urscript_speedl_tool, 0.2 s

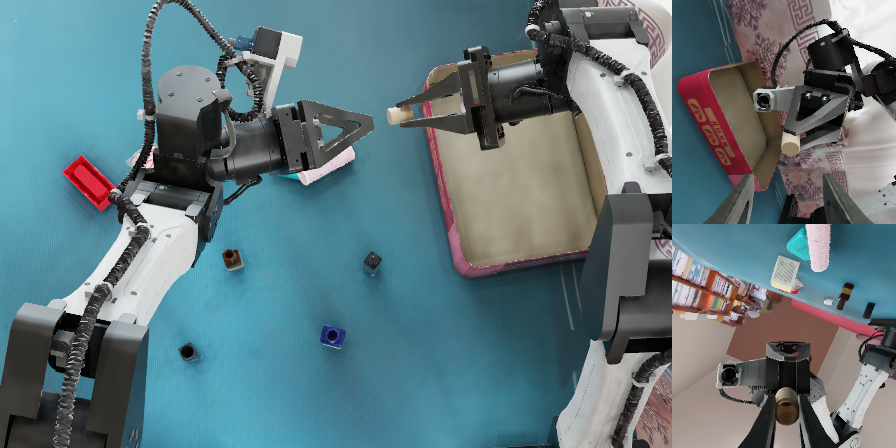R 77 882 327, -94 33 -8, 19 32 -93, 16. L 18 877 310, 94 21 27, 27 -93 -24, 49. Camera 1058, 0 97 23, 100 0 0

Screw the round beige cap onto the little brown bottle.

speedl(in_tool([0.000, 0.000, 0.000, 0.00, 0.00, 0.00]), a=5) # right
rq_move(253) # right
speedl(in_tool([0.000, 0.000, 0.000, 0.00, 0.00, 0.00]), a=5) # left
rq_move(123) # left
